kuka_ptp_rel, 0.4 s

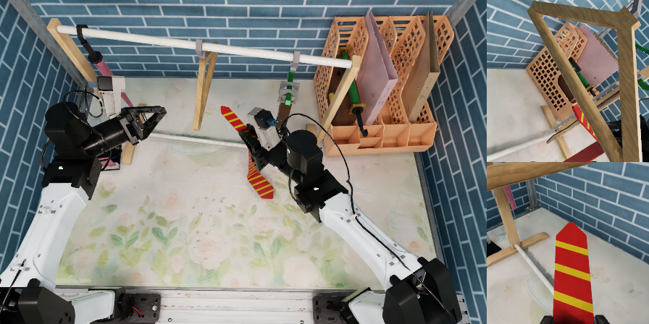R joints 31 90 62 14 -16 -3, 403 -21 272, 68 69 -25, 71 -70 -1, 24. L joints 1 85 68 4 54 -33, 417 177 335, 59 -80 -13, -53 -50 68, 30. Camera 53 -17 922, 38 0 -92, 1 -100 0

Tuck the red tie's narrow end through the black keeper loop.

R: PTP_REL {A1 0.96, A2 2.21, A3 5.89, A4 -1.12, A5 1.07, A6 -0.06}
R: GRIP(0.5)
L: PTP_REL {A1 -3.40, A2 5.25, A3 7.49, A4 -2.24, A5 -2.68, A6 -19.10}
L: GRIP(30.0)
